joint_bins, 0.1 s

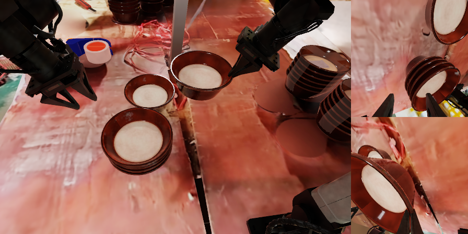R joints 4 92 85 -70 -23 35, 327 -223 193, 18 39 -90, -44 -79 -43, 2. L joints -20 97 82 -66 22 -30, 296 134 154, 0 -41 -91, 14 -91 40, 43. Camera -16 -14 465, 62 -13 -78, -13 -99 7

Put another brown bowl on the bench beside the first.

122 131 121 141 129 133 0 122 121 119 130 127 126 117
